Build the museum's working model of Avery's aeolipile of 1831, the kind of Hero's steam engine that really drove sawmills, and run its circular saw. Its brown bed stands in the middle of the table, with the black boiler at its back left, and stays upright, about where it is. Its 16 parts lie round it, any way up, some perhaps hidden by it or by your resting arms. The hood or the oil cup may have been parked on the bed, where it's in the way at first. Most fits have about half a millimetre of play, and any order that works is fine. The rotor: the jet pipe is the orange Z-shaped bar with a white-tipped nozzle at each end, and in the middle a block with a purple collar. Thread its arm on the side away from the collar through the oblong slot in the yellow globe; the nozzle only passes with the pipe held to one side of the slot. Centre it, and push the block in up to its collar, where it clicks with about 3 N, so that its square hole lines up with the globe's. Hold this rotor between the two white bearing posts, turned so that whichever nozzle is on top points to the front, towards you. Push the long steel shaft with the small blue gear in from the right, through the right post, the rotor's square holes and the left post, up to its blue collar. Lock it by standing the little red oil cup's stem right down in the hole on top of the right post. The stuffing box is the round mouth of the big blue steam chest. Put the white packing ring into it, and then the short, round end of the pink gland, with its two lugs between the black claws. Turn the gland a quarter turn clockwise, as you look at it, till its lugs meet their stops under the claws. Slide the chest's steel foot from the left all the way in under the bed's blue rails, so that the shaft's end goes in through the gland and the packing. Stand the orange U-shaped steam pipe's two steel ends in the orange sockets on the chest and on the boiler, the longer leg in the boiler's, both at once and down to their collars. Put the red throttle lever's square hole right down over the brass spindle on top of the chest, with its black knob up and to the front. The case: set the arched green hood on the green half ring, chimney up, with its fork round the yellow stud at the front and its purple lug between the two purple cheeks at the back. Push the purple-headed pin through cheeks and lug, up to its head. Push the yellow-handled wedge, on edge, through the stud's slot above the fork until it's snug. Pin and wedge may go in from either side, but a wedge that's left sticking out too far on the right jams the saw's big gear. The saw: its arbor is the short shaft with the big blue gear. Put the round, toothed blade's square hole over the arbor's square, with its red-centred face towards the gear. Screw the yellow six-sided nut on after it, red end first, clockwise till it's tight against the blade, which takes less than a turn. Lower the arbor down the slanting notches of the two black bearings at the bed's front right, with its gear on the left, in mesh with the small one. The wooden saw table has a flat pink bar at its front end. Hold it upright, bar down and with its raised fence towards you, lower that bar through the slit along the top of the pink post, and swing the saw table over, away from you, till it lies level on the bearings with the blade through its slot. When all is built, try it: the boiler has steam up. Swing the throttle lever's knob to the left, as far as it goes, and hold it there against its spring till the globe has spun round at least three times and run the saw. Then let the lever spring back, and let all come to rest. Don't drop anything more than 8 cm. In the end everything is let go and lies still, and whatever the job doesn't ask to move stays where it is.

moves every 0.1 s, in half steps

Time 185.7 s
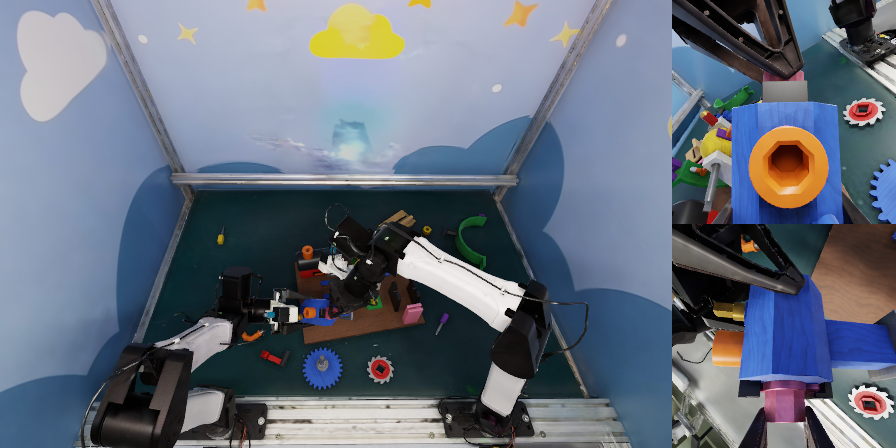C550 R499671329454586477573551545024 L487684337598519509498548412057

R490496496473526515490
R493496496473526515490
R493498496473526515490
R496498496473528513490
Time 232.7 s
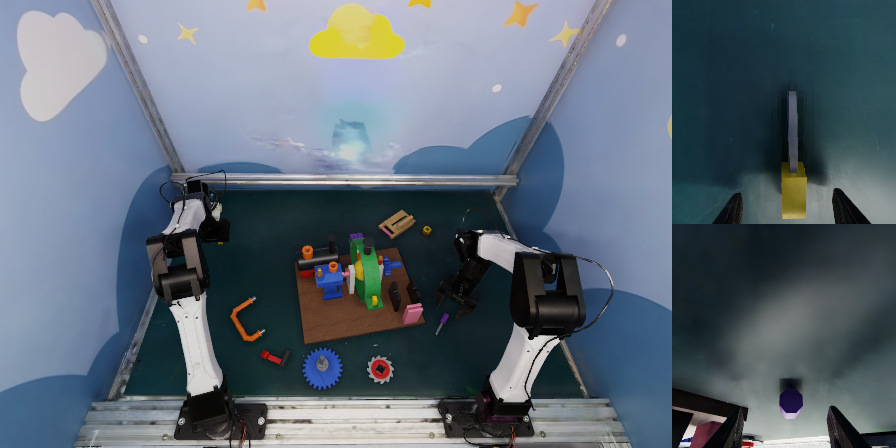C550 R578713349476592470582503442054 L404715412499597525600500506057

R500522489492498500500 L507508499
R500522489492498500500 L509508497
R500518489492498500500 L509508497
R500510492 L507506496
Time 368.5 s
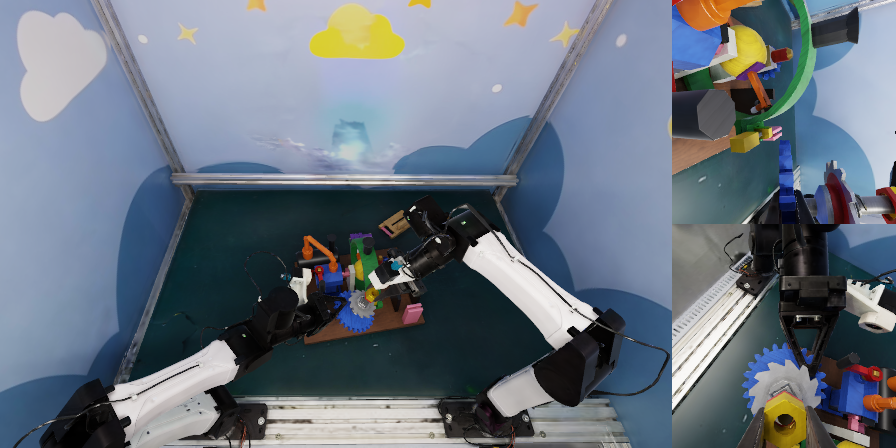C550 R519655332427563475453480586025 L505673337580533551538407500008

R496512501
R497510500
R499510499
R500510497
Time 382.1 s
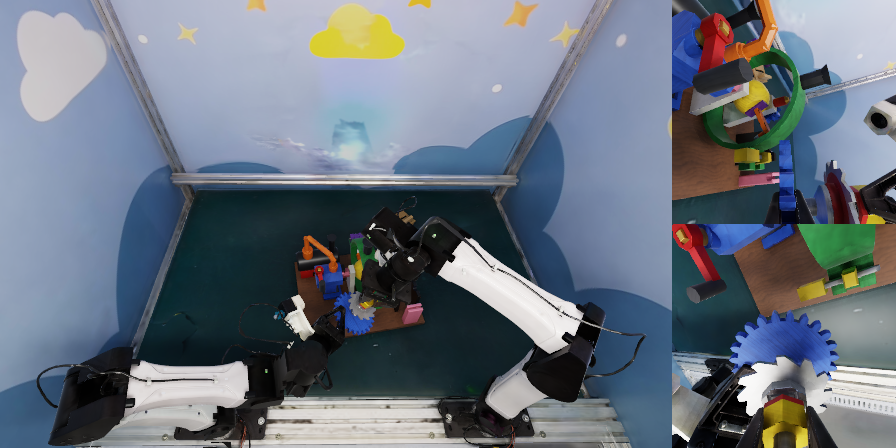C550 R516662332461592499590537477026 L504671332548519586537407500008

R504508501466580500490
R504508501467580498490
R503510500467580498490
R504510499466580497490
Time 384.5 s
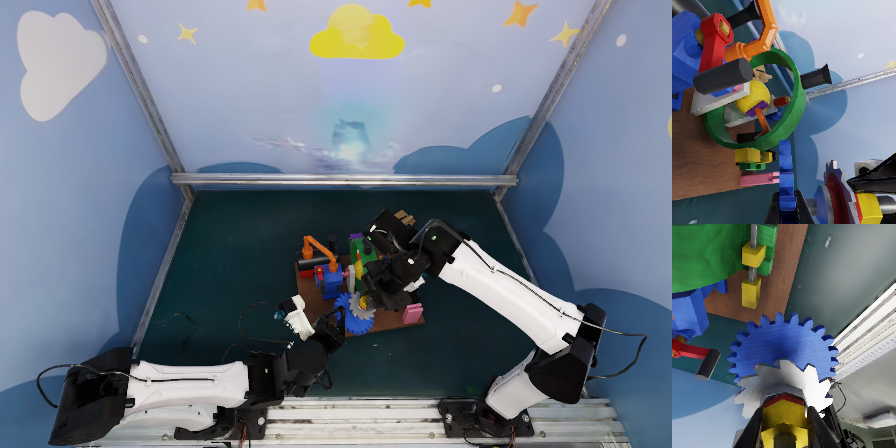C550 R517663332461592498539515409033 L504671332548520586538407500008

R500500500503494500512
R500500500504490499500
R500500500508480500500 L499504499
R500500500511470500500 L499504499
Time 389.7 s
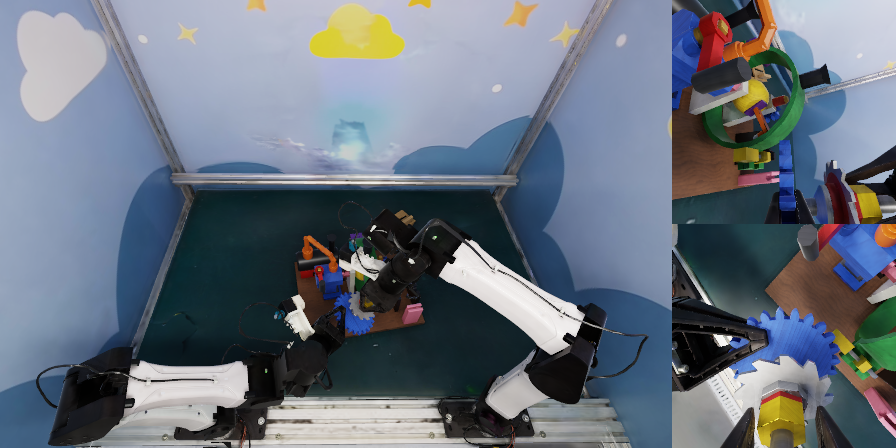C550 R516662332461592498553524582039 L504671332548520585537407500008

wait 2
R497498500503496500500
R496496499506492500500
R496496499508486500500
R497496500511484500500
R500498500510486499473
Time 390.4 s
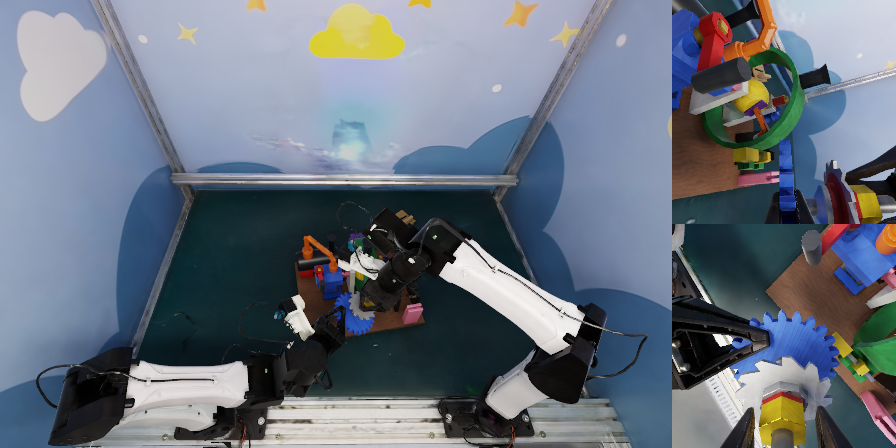C550 R516662332461592498550523584033 L504671332548520585537407500008

R500498500507490499473
R500498500507494499485
R500498503507496499487
R501500501506496497488
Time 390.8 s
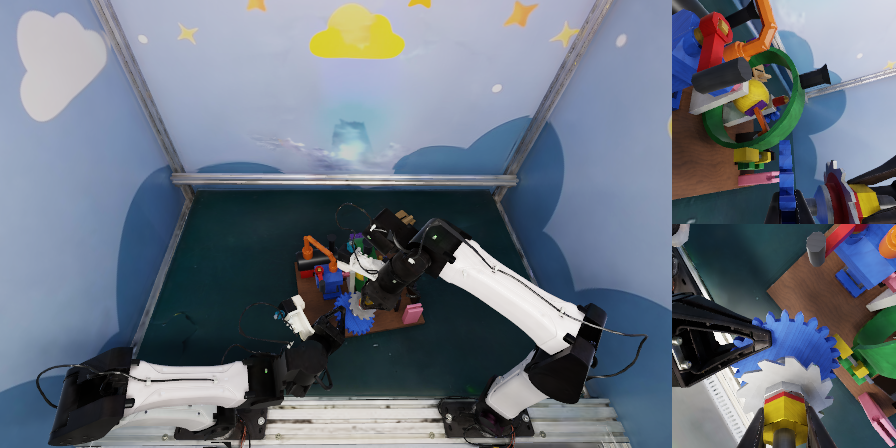C550 R516662332461592499547521585025 L504671332548520585537407500008

R501500501504498499488
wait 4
R500498500499504501490
R500498500496510501490
R500498500492520500490
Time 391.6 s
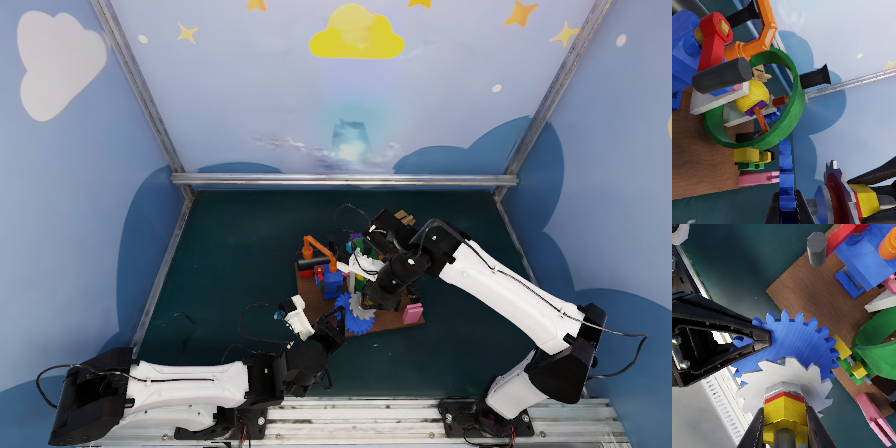C550 R516662332461592499548521585025 L504671332548520585537407500008

R500498500487530501490
R500498500482542501490
R500498500479552501490
R501498501476558501490
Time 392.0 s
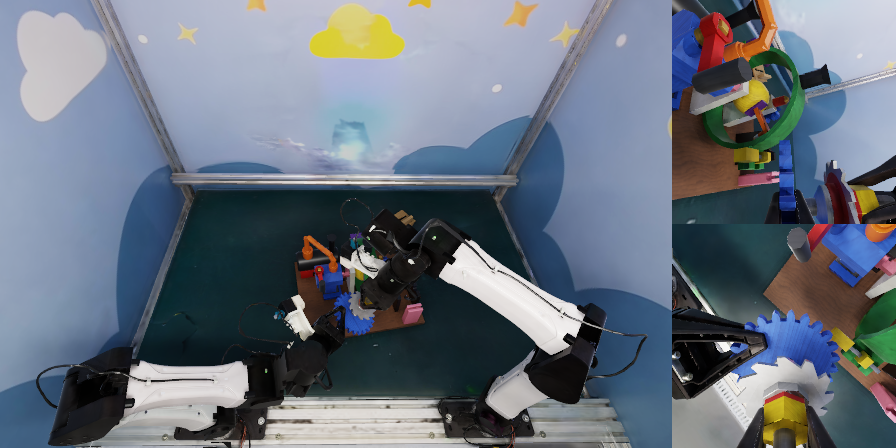C550 R516662332461592499561526574025 L504671332548520586537407500008

R501500501473562501490
R501500501473564501490
R501500501473566501490
R500500500500500500490
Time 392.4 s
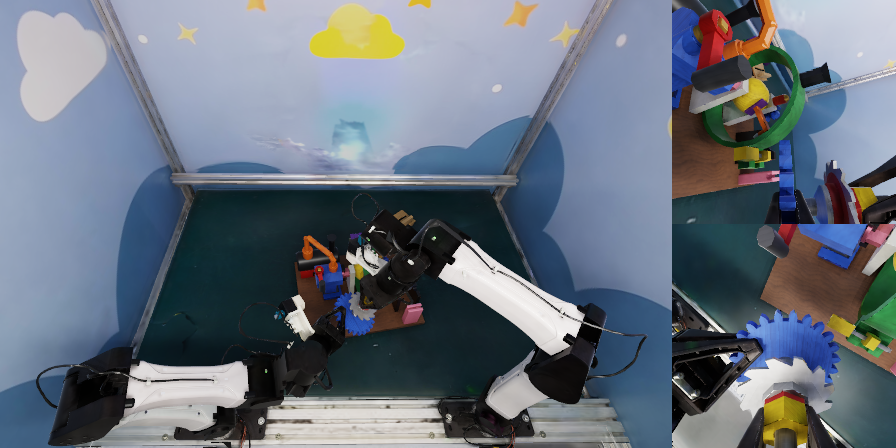C550 R516662332462592499575531558025 L504672332549520585537407500008

R500500500500500500490
hold
hold
hold
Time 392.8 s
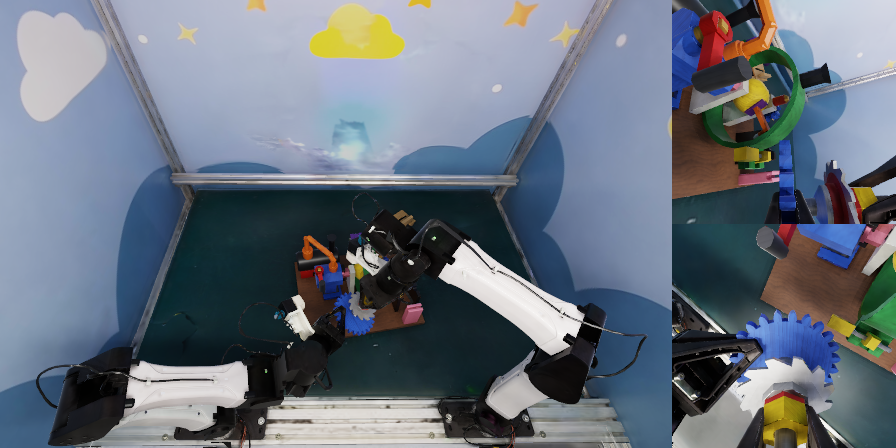C550 R516662332462592499575531559025 L504672332548520585537407500008

R501500499499500499516
R503502497499500499516
R511496494497500497512
R518492493496500496500
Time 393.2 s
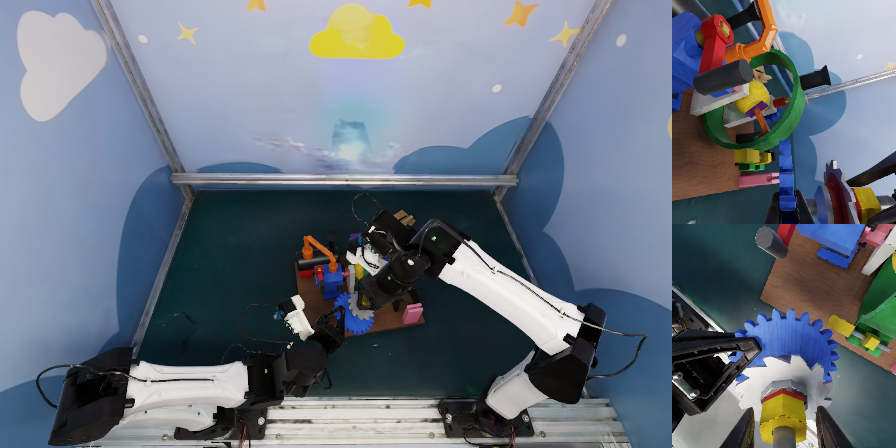C550 R516662332462593499575531559039 L504671332548519586537407500008

R527478490494500494500
R533466490494498494500
R544448502499496499500 L504508501497500514492
R555438516503496500500 L504518504494498528492
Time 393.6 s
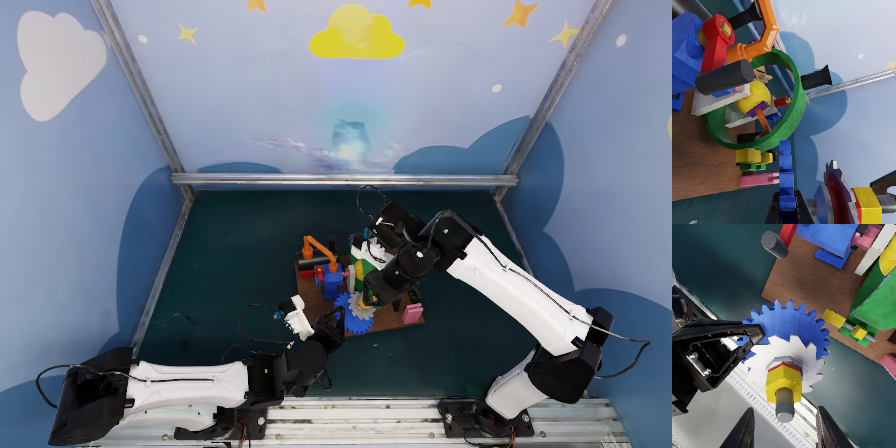C550 R520655332462592501574530560039 L504672332547521586540408501008

R563436547513496507500 L514510511491496545492
R563434567520494511500 L521500519488494556492
R560454598527494510510 L531480523488492565492
R552466621530494510510 L528472526488490573492
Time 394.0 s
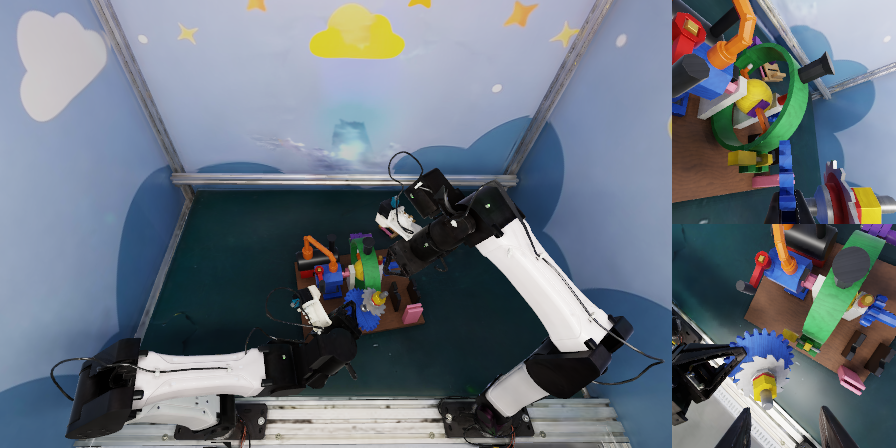C550 R530644346457589515574525562046 L511668335540534585558419505008

R539500642527494504518 L525468528487490578492
R524526659524494502513 L518468530488490579492
R520548660521494499521 L514480531490488581493
R520556660521494499514 L513488530490490583492
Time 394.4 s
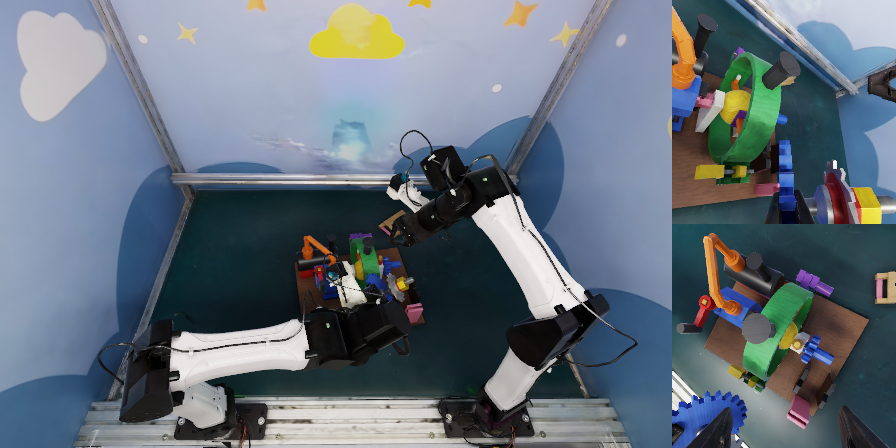C550 R538648370459588525575517563071 L522658339526547584577438511008

R527558653521496499517 L515508530491490585492
R533560653521496499510 L514518531491492582492
R540566649521498499509 L513536533492492581492
R546574646520498497500 L510546533494492579492
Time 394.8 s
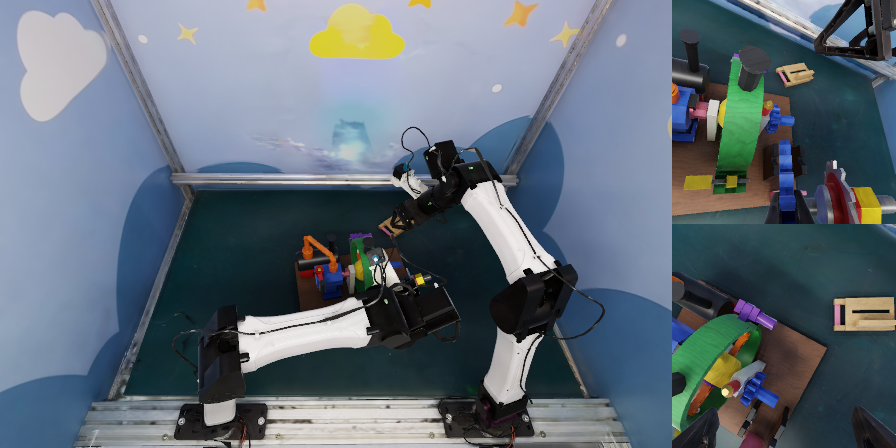C550 R545660393462587532576510564086 L532659344509557582592463515008

R554582638518498496500 L511558531495494572493
R560584635518498496500 L510562530497494568492
R567588625518498496500 L507562530498496555492
R571590621517500494500 L507556533501496544493
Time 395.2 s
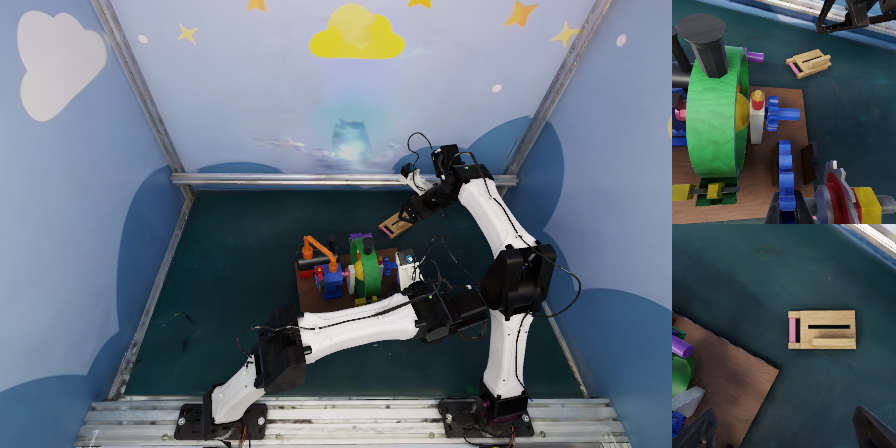C550 R555675411466586537577503563087 L541669348495560580597485517008

R562592602513500496500 L491548528501496535492
R552594589510500496500 L481538527504496530492
R532590561504500499500 L473526521504496527492
R515580541501500499500 L472520520504498524492
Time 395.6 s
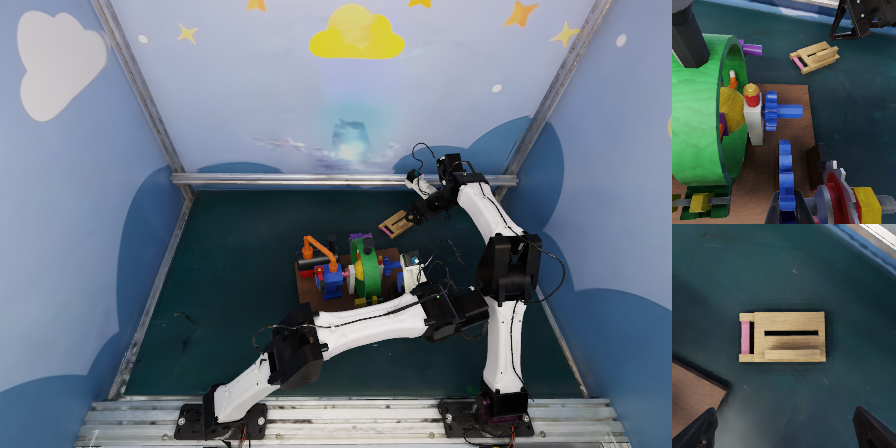C550 R563690423469587539578499563087 L542674350492560580598490518008

R501560527 L473518515504498521493
R494548517499498501500 L474518514504498521492
R494542508 L474514511504498521492
R499538501 L476508510503498520492
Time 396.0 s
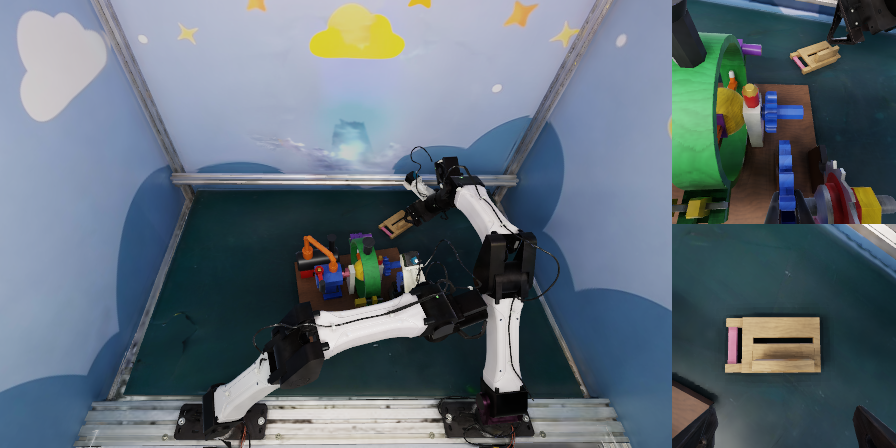C550 R563694426469586541578498563087 L542675351491560580598491517008

R500532500 L474510508503498520492
R501524501 L474510508503498520493
R500526500 L476510507504498518492
R500526500 L480510506501498516492
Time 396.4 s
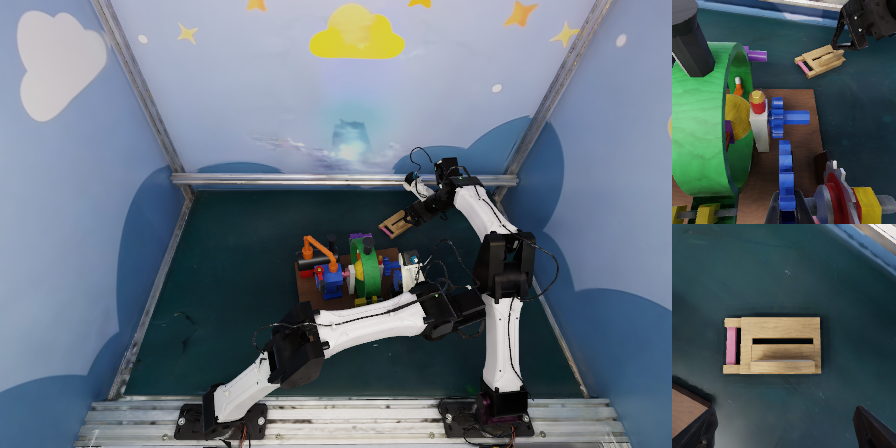C550 R563694426469586541578498563087 L540675352488558581598495518008

R500524500 L487512501500498511492
R500518497 L494506500500500506492
R497508497
R497500497 L501494499
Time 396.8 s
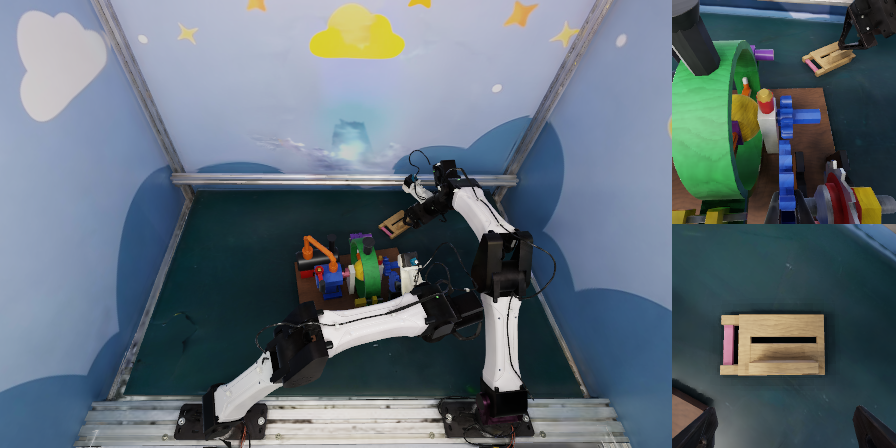C550 R563697426469587539578499563087 L538677352485557581598500518008

R497500497 L501494499
L501494499
L503494500
L503492500
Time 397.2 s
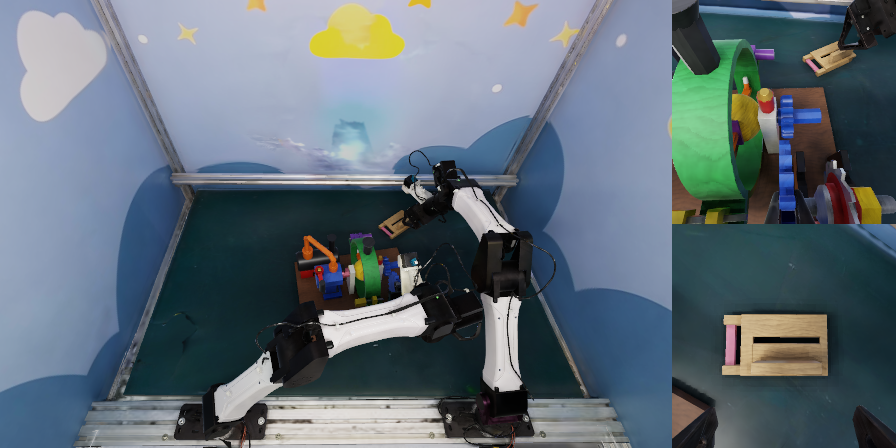C550 R563697426468587539577500563087 L538677352485557581598500518008

L503492500
L501492499
L500492500
L499492499
L499492499
L499492499
L499492499
L499492499
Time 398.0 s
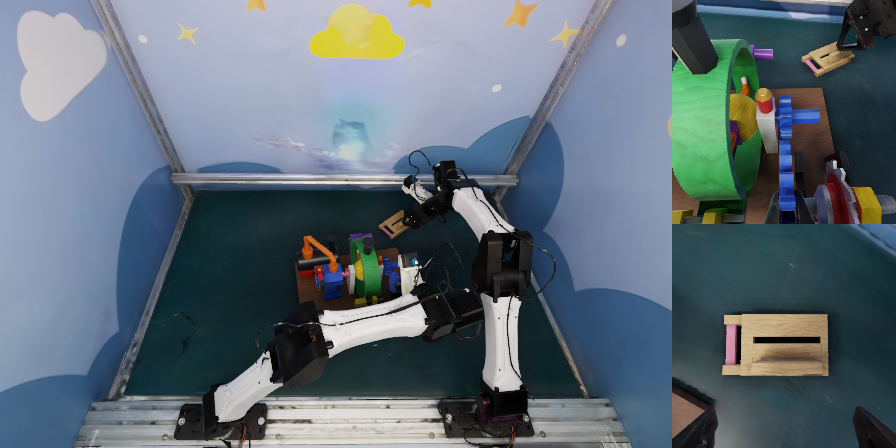C550 R563698426468587539577500563087 L539677352485557581598500518008

L500492500
L501496499
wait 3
R497504508503502500500 L504502501
R493510516506502500500 L507504504500500497492
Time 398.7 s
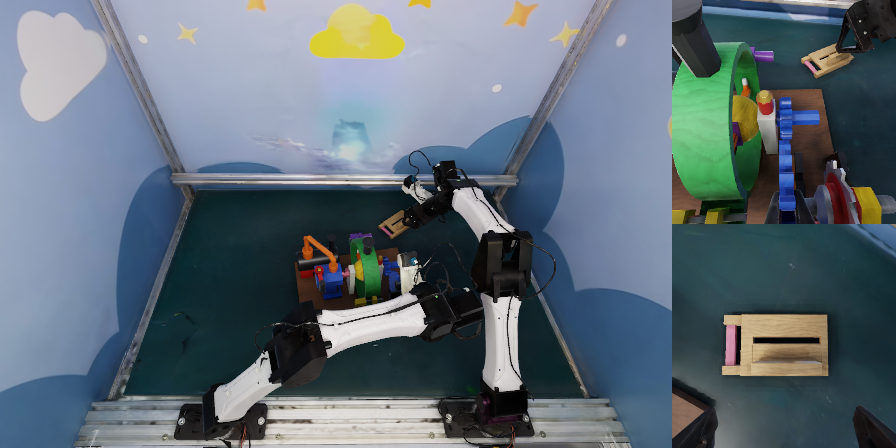C550 R563698426468586539577500563087 L539677352486557581598499518008

R489532523 L507510507
R487550527 L507516510
R489550523 L506518509
R486562517496502499500 L501526510
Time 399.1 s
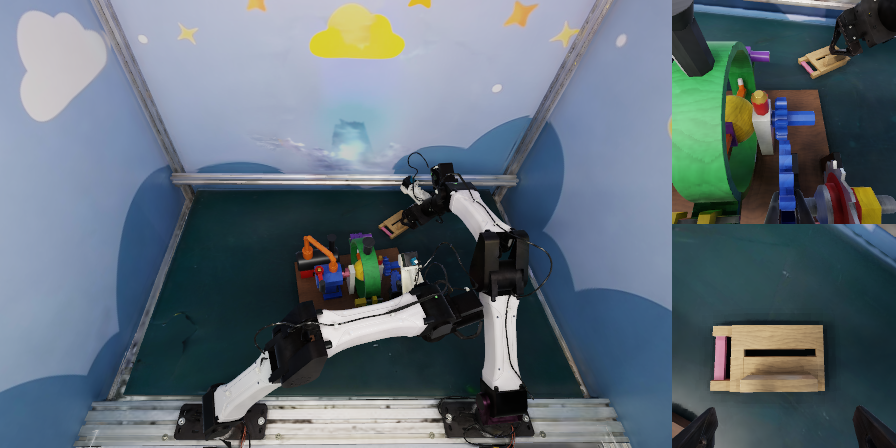C550 R562701429468585541578499563087 L540677353487557581598497518008

R484560513 L499528513
R486554514 L497530514
R489538511 L497522511
R491530511 L499522510
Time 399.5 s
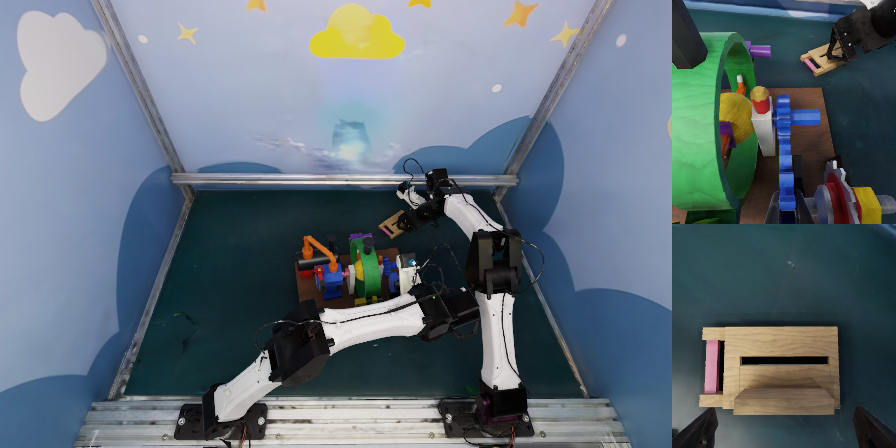C550 R560707430468586540578500563087 L539680354486557581598498518008

R494524511499502499500 L499522510
R494528508 L499522510
R493528507 L499514510
R494520508 L499512510500500500493
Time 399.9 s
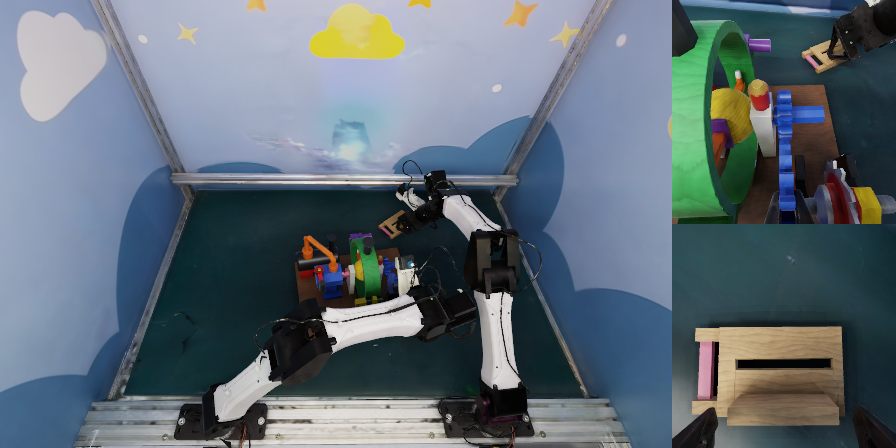C550 R560710430468586539578501563087 L539683355486557581598499518008

R494510508 L499514510
R494506508 L497514508
R494506508 L497514508
R494506508 L497512508
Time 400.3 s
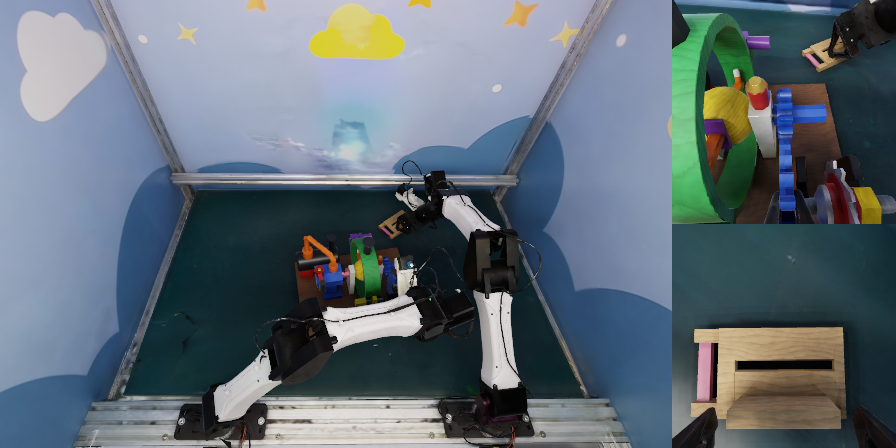C550 R560710430468586539578500563087 L538685356486557581598500518008

R496506507 L499508507
R499506504 L499506504
R501506501 L499502504
L499502504
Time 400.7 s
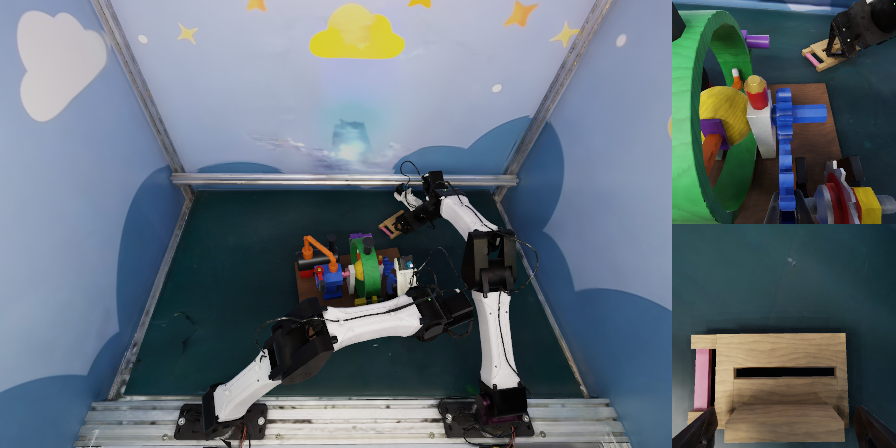C550 R559711431468586539578500563087 L538686356486557581598499518008

L499502504
L497502503
L497502503
hold
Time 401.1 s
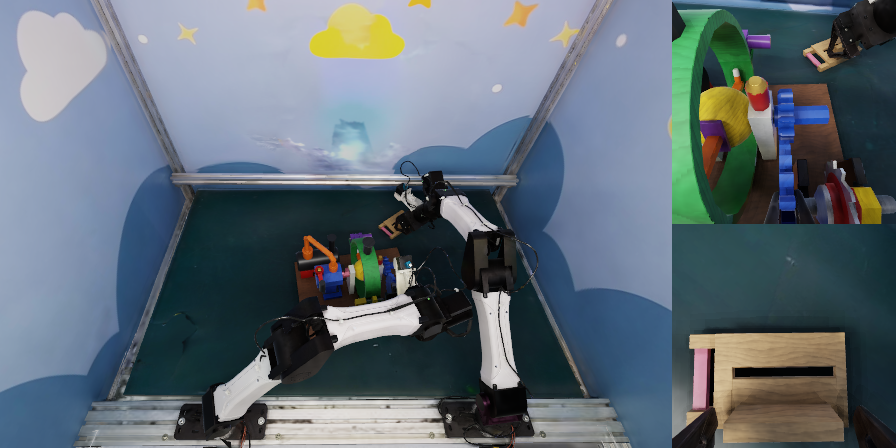C550 R559711431469586539578500562087 L538686357485557581598499518008

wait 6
L503502500
L504504501500500497493
L504508504
L506512506
L503518509
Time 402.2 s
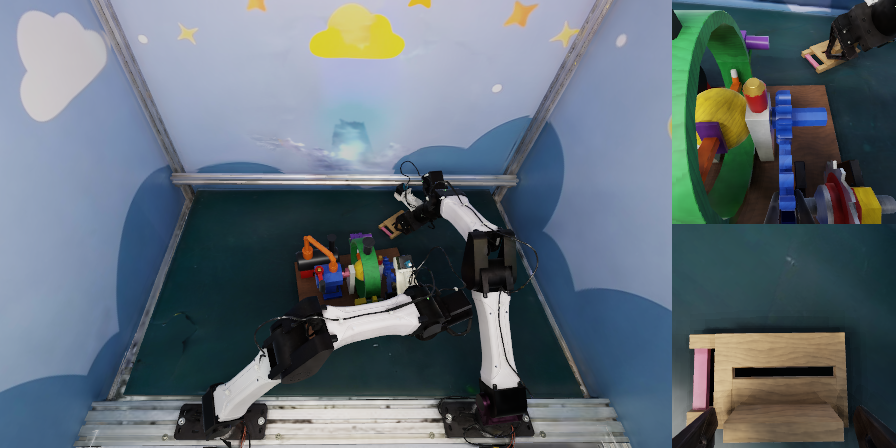C550 R559711431469586539578500562087 L538686357486557581598498518008

L503522509
L503522509
L501524507
L501526507
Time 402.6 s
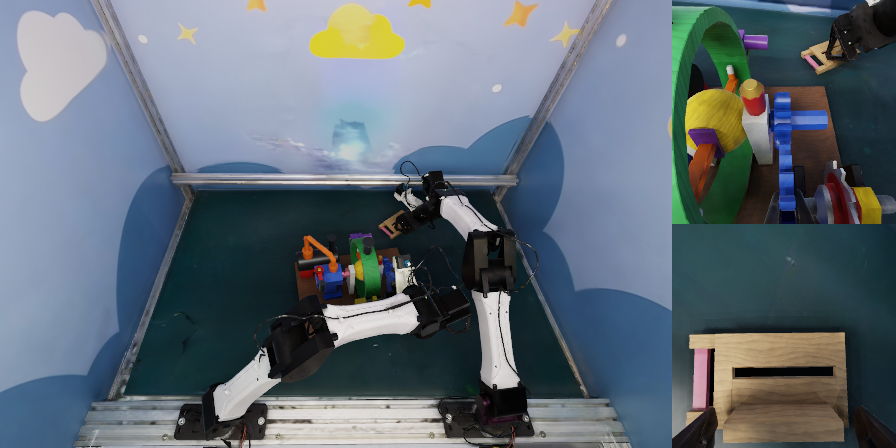C550 R559711431469586539578500562087 L538687358487556582598497518008

L501530507
L499530507
L499530507
L500526506
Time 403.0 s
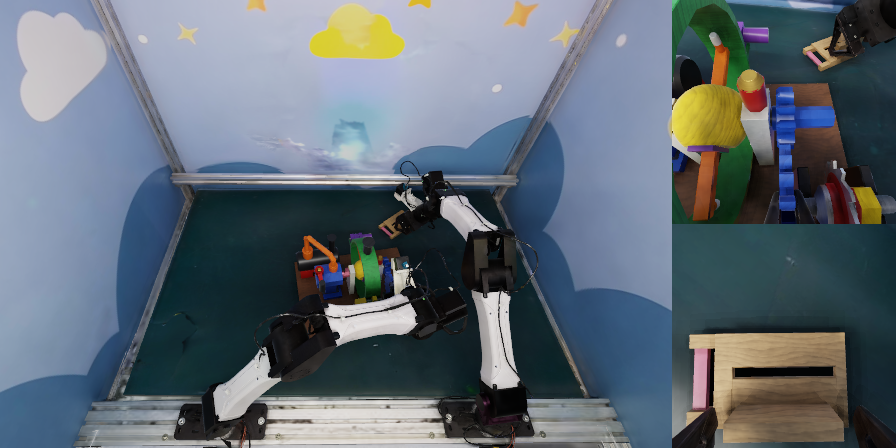C550 R559711431469586539578500562087 L538690359486556581598498518008

L500520506
L499520504499500501493
L499520504
L499520504
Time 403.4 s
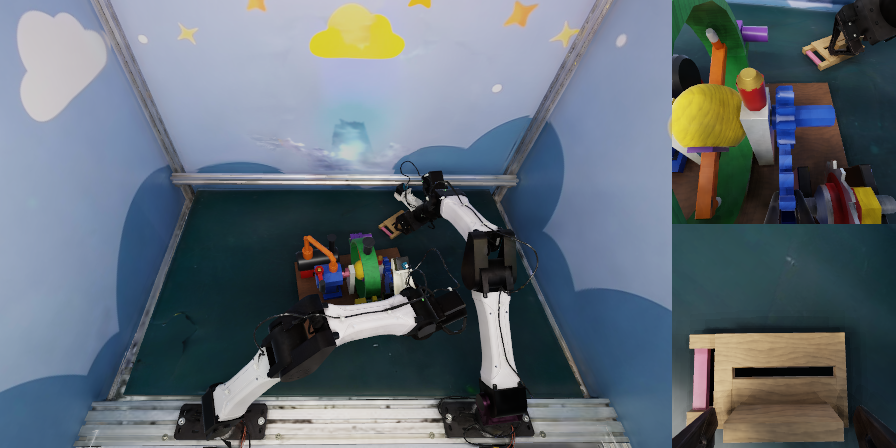C550 R559711431469586539578500562087 L538690359487556582598498517008

L497520506
L499520504
L499520504
L499520504
L499520504
L500500500500500500493
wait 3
L501502499
hold
L503504500
L503506500
L504510501
L503514503501500499493
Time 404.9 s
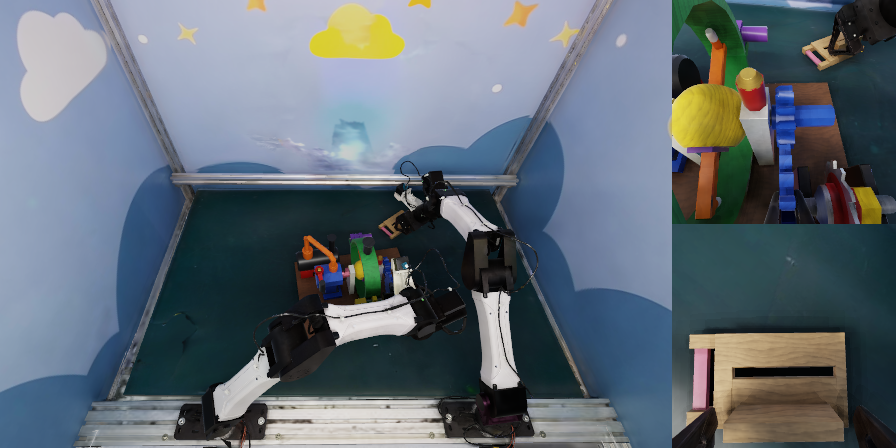C550 R559711431469586539578500562087 L538690359487556582598498517008

L503516506
L501520507
L501516507
L500510506499500501493
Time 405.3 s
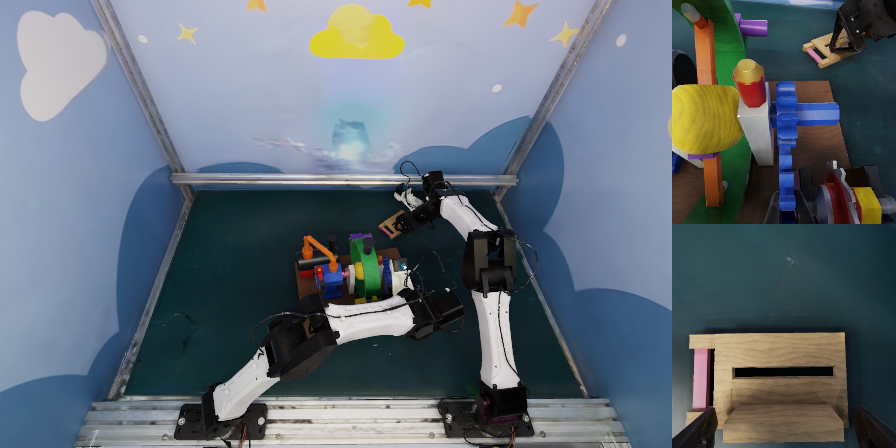C550 R559711431469586539578500562087 L537692360487556582598497517008

L500506503
L501506501
L501504501
L501504501
L501504501
L501504501
L501504501
L501504501
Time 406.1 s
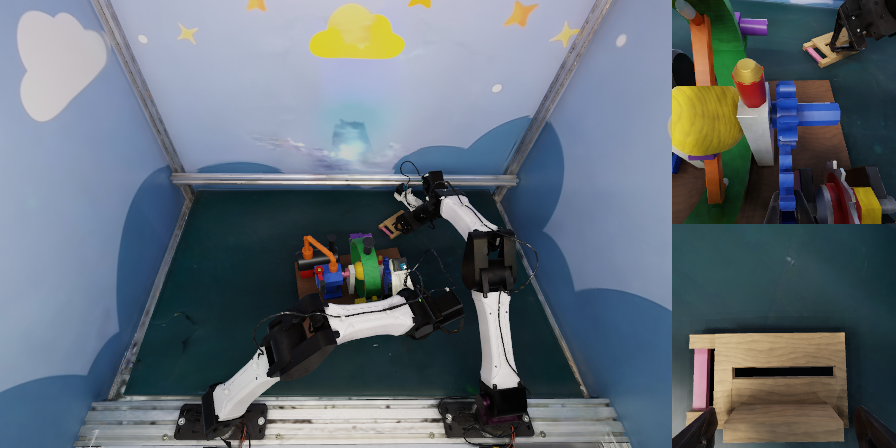C550 R559711431469586539578500562087 L537693360488557581598497517008

L501504501
L501504501
L501504501
L501504501
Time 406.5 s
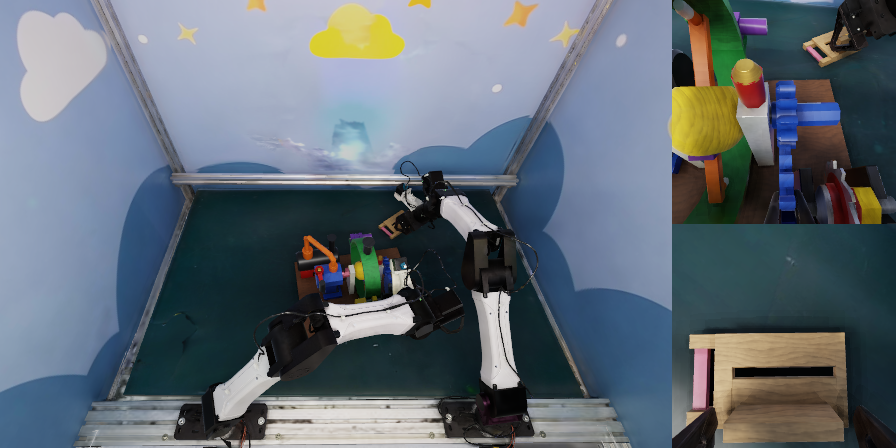C550 R559711431469586539578500562087 L537693360487557581599498517008

L501504501
hold
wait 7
R500498500500500500463 L500502500
R500500500500500500463 L500498500
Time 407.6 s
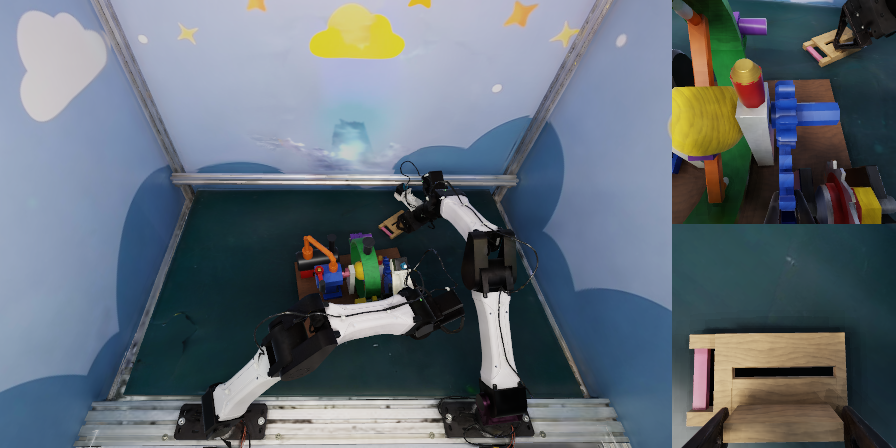C550 R559711431469586539578500562067 L538693360487557581599498517008

R500500500500500500480 L500500500500500500514
R500500500500500500488 L500500500500500500510
R500498500500500500488 L500500500500500500508
R500500500500500500488 L497500494
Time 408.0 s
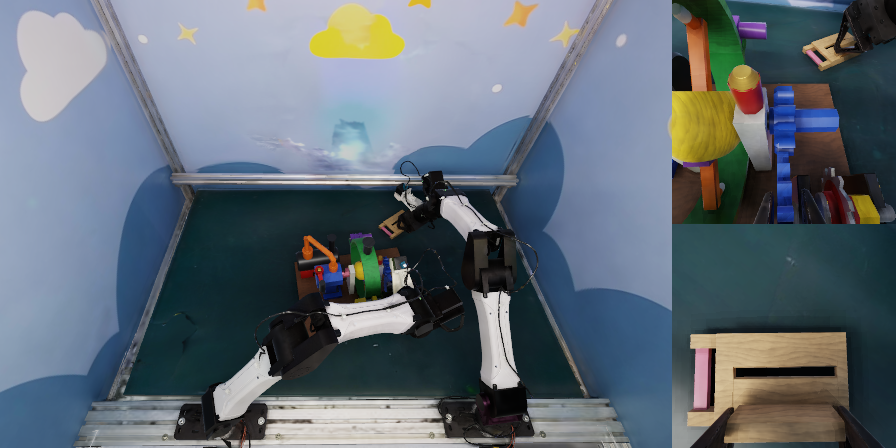C550 R559711431469586539578500562064 L538693361487556582598496518018

L499500490
L499500490
L499500490
L496498482496502504500
L495494475496502507500
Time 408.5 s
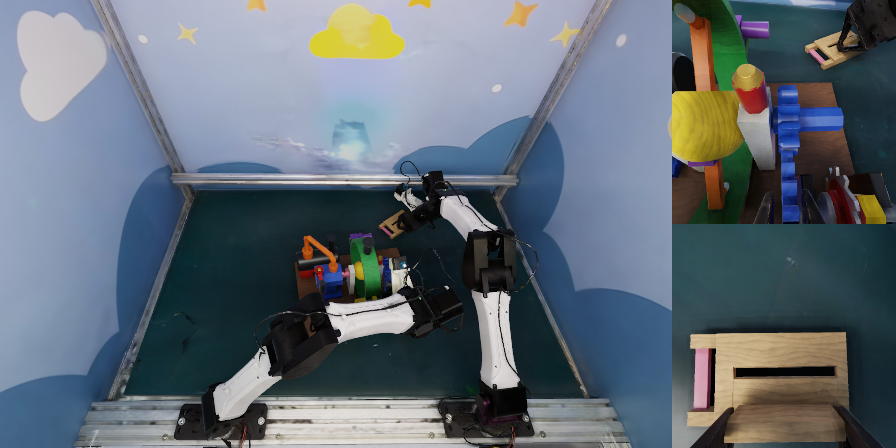C550 R559711431469586539578500562064 L537693361486556581598499518018

L497484466
L503476460
L504478465
L502480470500498497500
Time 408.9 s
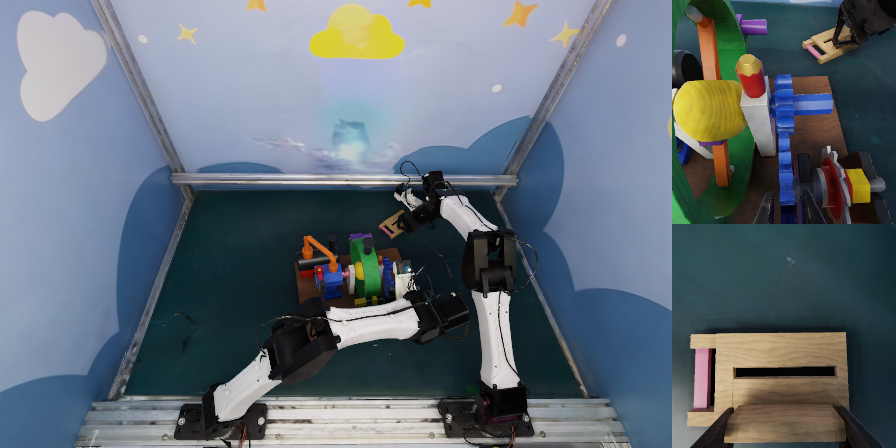C550 R559711431469586539578500562064 L538690356486557581599500516018

L500482477
L500482480
L502482482501498496500
L502488482
